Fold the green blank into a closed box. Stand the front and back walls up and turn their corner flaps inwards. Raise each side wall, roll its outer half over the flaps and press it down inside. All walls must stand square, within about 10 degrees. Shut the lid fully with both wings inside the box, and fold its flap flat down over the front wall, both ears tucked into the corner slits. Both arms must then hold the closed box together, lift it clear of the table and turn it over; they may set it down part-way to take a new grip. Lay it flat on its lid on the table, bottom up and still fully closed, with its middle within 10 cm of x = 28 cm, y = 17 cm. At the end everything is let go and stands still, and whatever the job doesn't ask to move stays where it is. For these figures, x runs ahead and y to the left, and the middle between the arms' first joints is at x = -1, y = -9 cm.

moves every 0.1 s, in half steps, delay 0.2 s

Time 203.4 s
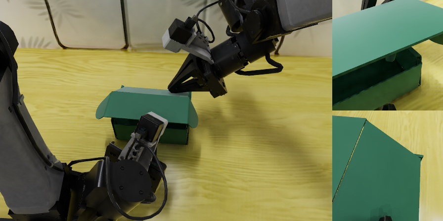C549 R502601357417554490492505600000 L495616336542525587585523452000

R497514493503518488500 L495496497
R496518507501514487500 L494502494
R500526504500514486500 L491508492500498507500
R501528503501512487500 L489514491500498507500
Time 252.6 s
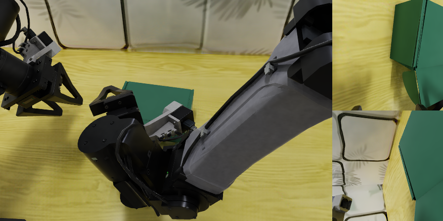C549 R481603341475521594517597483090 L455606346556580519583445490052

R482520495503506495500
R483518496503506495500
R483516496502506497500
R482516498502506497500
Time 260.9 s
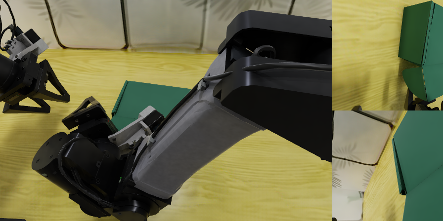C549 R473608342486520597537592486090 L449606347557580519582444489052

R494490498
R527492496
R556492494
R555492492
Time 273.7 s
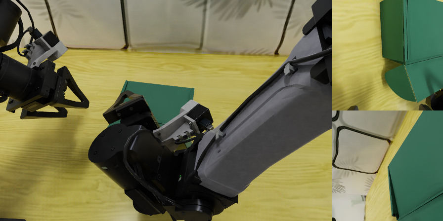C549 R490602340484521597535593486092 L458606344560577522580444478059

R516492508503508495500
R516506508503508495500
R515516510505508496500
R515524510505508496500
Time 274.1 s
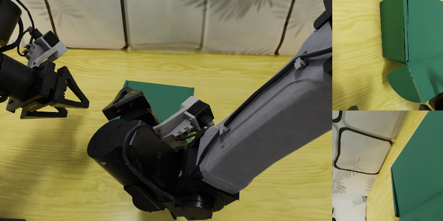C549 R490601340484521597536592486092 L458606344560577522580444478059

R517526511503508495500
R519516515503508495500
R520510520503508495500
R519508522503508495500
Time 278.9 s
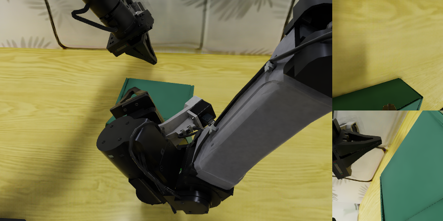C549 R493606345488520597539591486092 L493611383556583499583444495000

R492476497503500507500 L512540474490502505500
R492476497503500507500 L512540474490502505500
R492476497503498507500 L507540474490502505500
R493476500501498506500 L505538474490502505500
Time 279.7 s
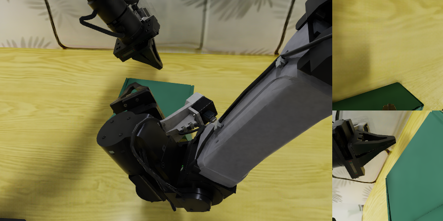C549 R493603345488519597537592486092 L496613383556583499583444496000

R494498501 L497536472488502507500
R494498501 L496536469488502507500
R493496500 L496536469487502509500
R493496500 L496532473488502507500
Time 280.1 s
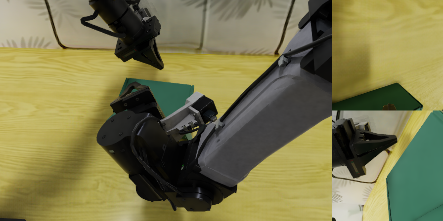C549 R493603345488519597537592486092 L497614383556583498583444496000

R494496501 L497520482492502505500
R496498500 L493510488
R496498500 L495502492
R496498500 L496500495
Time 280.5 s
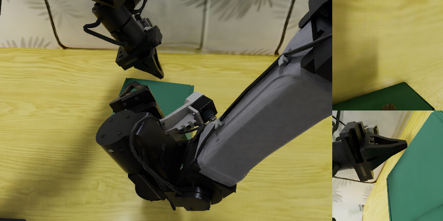C549 R493603346489519597537592486092 L496618380554584494584446497000

L498498496
L498498496
hold
hold
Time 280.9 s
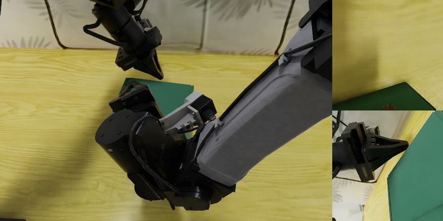C549 R493602346488519597537592486092 L496618379553584494584446497000

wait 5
L499496497
L499496494
L499498490
L498494489
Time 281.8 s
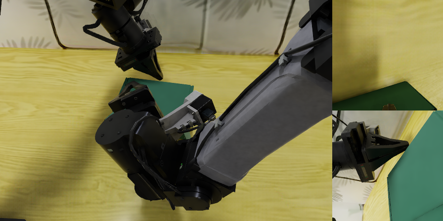C549 R493603346488519597537592486092 L496619379553585493585447498000

R501500503 L502488494
R501500506 L504482500507500497500
R503500507 L506480502508500495500
R502500508 L506480502507500497500
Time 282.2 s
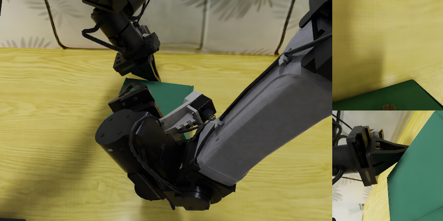C549 R492603346487520597538592486092 L495621377552585491585448499000

R503500509 L506478502507500497500
R504498512 L507476504508500495500
R504498512 L507476504508500495500
R505498515 L506478506506500494500
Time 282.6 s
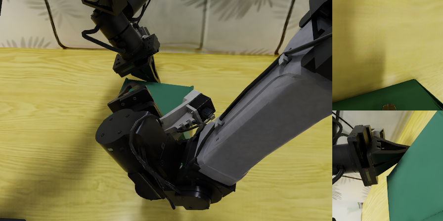C549 R492603346487520597539591486092 L495621376552585491586448499000

R506498513 L507484507505500496500
R503498509 L505492508
R503502507 L505496508
R503506507 L503496507
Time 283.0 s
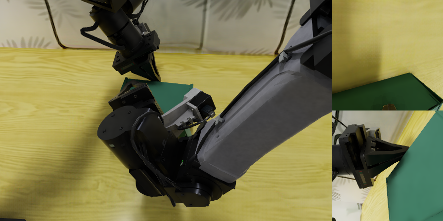C549 R493603347487520597539591486092 L495619376552585493585448498000

R503510507 L503496507
R505516508 L502498504
R506518506 L502498504
R506520506 L502498504
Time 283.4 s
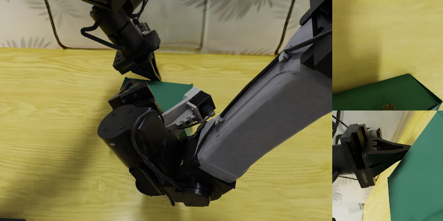C549 R492602347487519597537592487092 L495618377553585493585447498000

R507522504
R507522504
R507524504
R508524505
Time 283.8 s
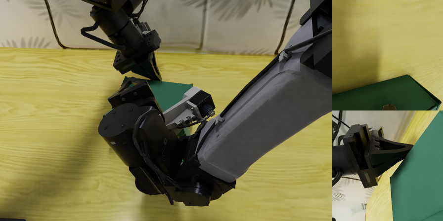C549 R492602347486519597536592487092 L495618377553585493585447498000

R507524504
R508520503
R507514500
R507512497
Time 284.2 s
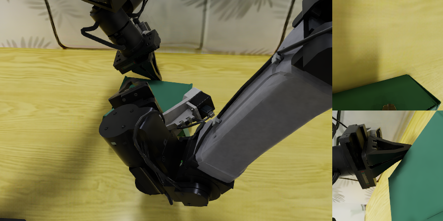C549 R492603348487519597535593487092 L496618377553585494585447498000

R507512497
R504510498
R503506499
hold
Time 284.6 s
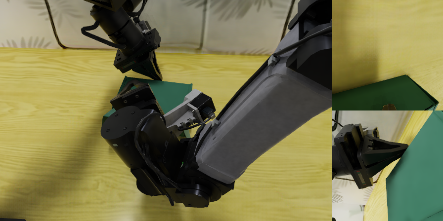C549 R493604348487519597537592487092 L496618377553585494585447498000

hold
R499500494
R498502489
R498504466498498499500
R498508444497496498500
R500508422490490494500
R506500413485484490500
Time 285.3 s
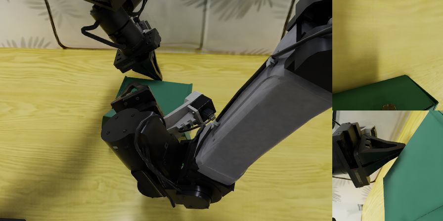C549 R492606345486521597539591486092 L496618377553584494585447498000

R527486417481480488500 L497494505
R542480420477476488500 L494486513
R562486430477476488495 L475470513500500500514
R574494441478476486495 L453466506502500501509
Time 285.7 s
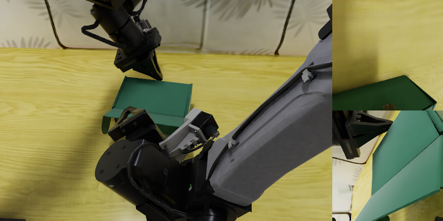C549 R494606333477530593547587484092 L497616379554584495584446497000

R571498453481480488500 L442468498501500503506
R554498468483482489493 L433458478507502500511
R536494478485482490493 L430454457510504499513
R530494483483480489500 L422458440513506499507
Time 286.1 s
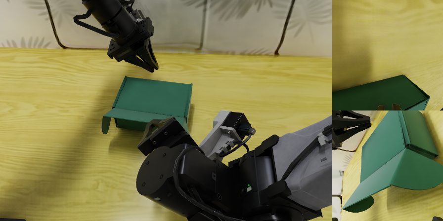C549 R505605326469540586554582481084 L491611382554584498584446498014

R522494488488484490500 L441472455510504499500
R527494491486482489494 L449488446513504499514
R533496490485478486494 L456500431514504500514
R534494491487480487500 L462504430516504498508
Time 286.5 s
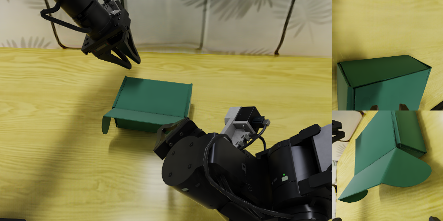C549 R509604325463549579559578479077 L480605372555584501584445495031

R523494498485478486500 L465492440524504496515
R511500502484476485500 L468490446529502495514
R507500504485476486500 L469496452525502497507
R498490503486472489493 L475504450527502498507
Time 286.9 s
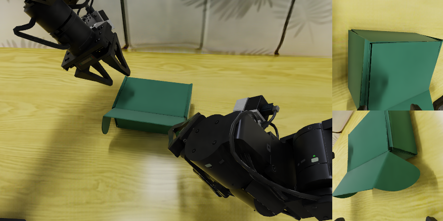C549 R514605326461558572566572478075 L474603359557582506582444492049

R490482505484470492493 L484512451529500500507
R486474503488474497500 L489518462523500501500
R481468504488474500500 L492514469522498500506
R480466501490476501500 L493512481522496500506
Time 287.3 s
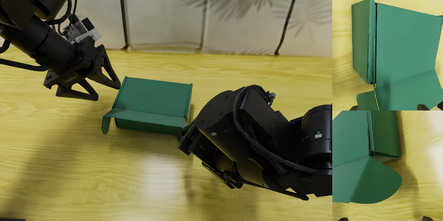C549 R516608328460567562574564478069 L471603349559580512581443485057

R482464505492478502500 L491516473521496501500
R481464504494480501500 L492514478518496502500
R483470508494482501495 L495514490518494502500
R482474512494484501495 L494518494515494503500
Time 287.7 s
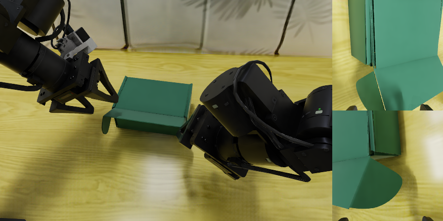C549 R516607330458572555577561480069 L471604344560579516580443482061

R482476517494486501500 L496518495513494501500
R480478516494486501500 L496518495513494501500
R480476516496486502500 L498516496513494501500
R482476517498486503500 L496516495511494502500
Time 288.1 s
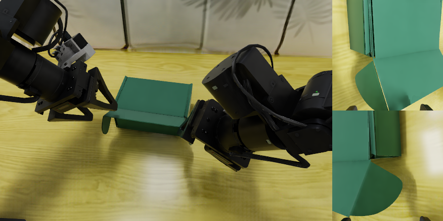C549 R516608332457576549580558481064 L471605341560578518580443480061

R481476514500488504500 L496514500511494502500
R482474510501490506500 L494512506511494502500
R480470506501492506500 L495512508511494502500
R481468507503496507500 L496510509511494502500
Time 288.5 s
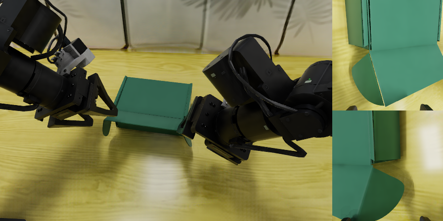C549 R515609334456578545581556483064 L471606339560578520580443480061

R483468508503498507500 L496512509509496501500
R483470508503498507500 L495510508509496501500
R486474507503498507500 L495508508508496503500
R492484505 L497502508506498502500
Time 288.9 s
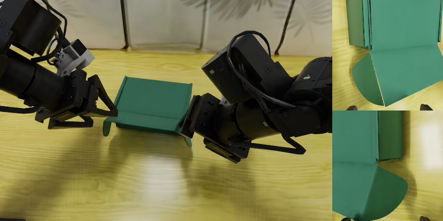C549 R514606334454577545581557485064 L471607339559578522581444480061

R497492501 L500500507
R500496500
R500494500
R499494502 L499504497
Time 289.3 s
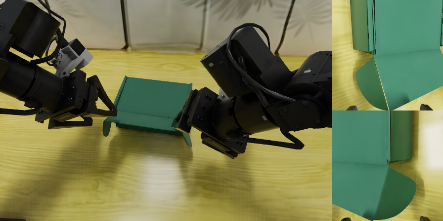C549 R513606334453577545581557485064 L471607341559577525581445479061

R499494502 L499504497
R499494502 L499504497
R499494502 L499502497
R499494502 L499502497
R499496502
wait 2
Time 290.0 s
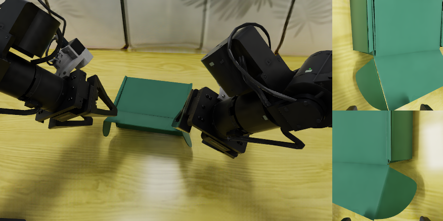C549 R513605334453576545580558486064 L471607341559577525581445479061

hold
R486516510 L506520502
R474534519 L514538504
R473540516 L512540503
R478536512 L510528506
R486522507 L509510513505496496500
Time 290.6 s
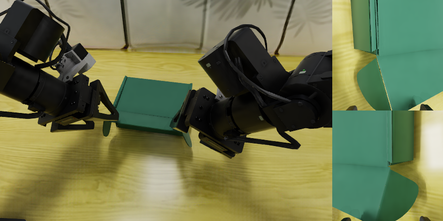C549 R511609336454577544581557485064 L471613339558579521582446480061

R491526503 L509510513506498494500
R497536498 L506514509
R500544493 L504518505
R505548489 L506514506
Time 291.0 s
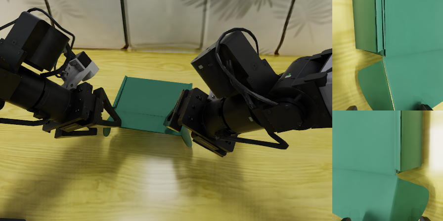C549 R509608338451574546579560486064 L472615340558578523581445479061

R506550487 L506514506
R506550490 L506514506
R506550490 L507516504
R507540493 L505506508
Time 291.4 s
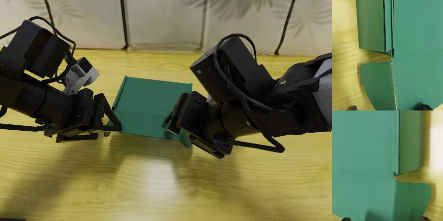C549 R509611338451574546579560486064 L471617340559578523581445479061

R510530492 L503496509
R513526501 L506492520
R513526509 L508492529
R516528515 L511492535
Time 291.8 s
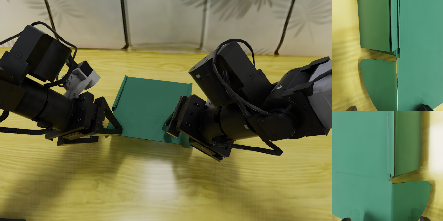C549 R509612338452574546579560486064 L471619339558578522581446479061

R512528518 L514484545505498496500
R508526510 L516476541509500494500
R498522503 L521474535510502492500
R490518501 L522476526509502494500
